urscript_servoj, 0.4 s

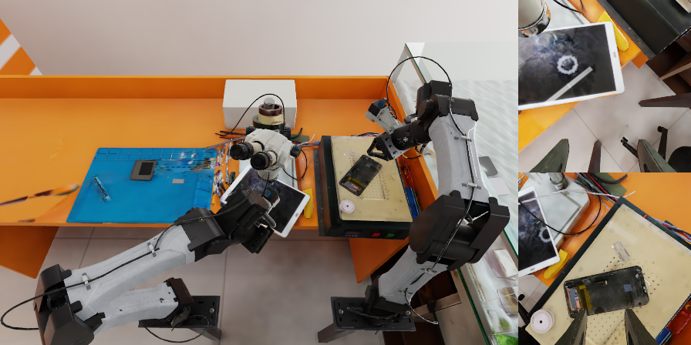R joints -12 99 103 -76 -24 -44, 379 -276 235, 36 33 -87, 59 -80 -6, 35. L joints -54 60 49 -43 -7 -10, 179 45 160, 43 -39 -81, -67 -74 0, 61. Camera -121 39 841, 57 1 -82, 1 -100 -1
servoj([-0.2179, 1.7325, 1.7926, -1.3215, -0.4121, -0.7758]) # right
rq_move(157) # right
servoj([-0.9493, 1.0520, 0.8482, -0.7581, -0.1242, -0.1801]) # left
rq_move(86) # left

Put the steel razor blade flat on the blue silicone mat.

servoj([-0.2056, 1.8457, 1.8987, -1.3291, -0.4839, -0.9273]) # right
rq_move(158) # right
servoj([-1.0195, 1.2581, 0.9902, -0.6640, -0.1144, -0.1448]) # left
rq_move(90) # left
